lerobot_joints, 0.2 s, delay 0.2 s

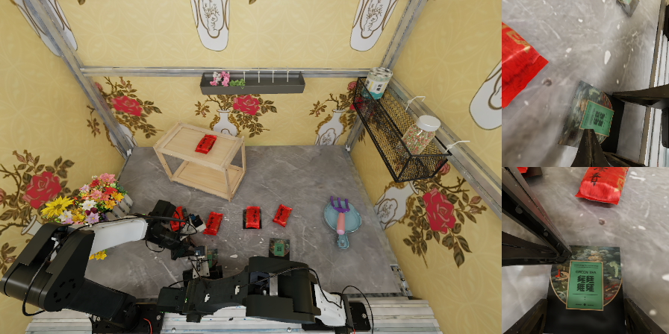R joints 87 123 76 -33 42 75, 139 98 14, 68 9 -73, 13 -99 0, 76. L joints -16 91 35 -29 46 37, 191 129 36, -13 -71 -70, -78 -36 51, 0. Camera -60 -61 799, 64 0 -77, -1 -100 -1
{"right_j1.pos": 87.0, "right_j2.pos": 123.3, "right_j3.pos": 76.5, "right_j4.pos": -32.7, "right_j5.pos": 42.2, "right_j6.pos": 75.2, "right_grip.pos": 83, "left_j1.pos": -15.6, "left_j2.pos": 91.2, "left_j3.pos": 35.4, "left_j4.pos": -28.9, "left_j5.pos": 45.8, "left_j6.pos": 37.4, "left_grip.pos": 0}

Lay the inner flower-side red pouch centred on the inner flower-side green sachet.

{"right_j1.pos": 86.3, "right_j2.pos": 116.3, "right_j3.pos": 79.9, "right_j4.pos": -43.4, "right_j5.pos": 40.7, "right_j6.pos": 73.6, "right_grip.pos": 78, "left_j1.pos": -24.8, "left_j2.pos": 73.8, "left_j3.pos": 38.8, "left_j4.pos": -26.4, "left_j5.pos": 19.2, "left_j6.pos": 3.7, "left_grip.pos": 0}
